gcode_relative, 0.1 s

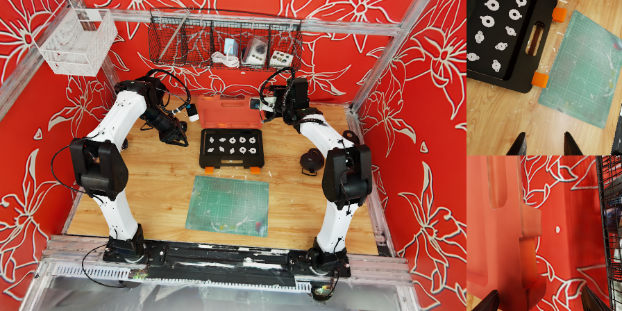R 542 -109 224, 74 50 -45, 53 -3 85, 68. L 339 174 197, -4 -55 -83, -91 -33 26, 32. Camera -153 -9 897, 54 1 -84, 6 -100 2

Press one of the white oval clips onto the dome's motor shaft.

T1 G91 G1 X5.9 Y-0.1 Z0.6 A0.0 B0.2 C-0.1 S68.4
T2 G91 G1 X0.2 Y0.4 Z0.4 A-0.1 B-0.1 C0.2 S32.5
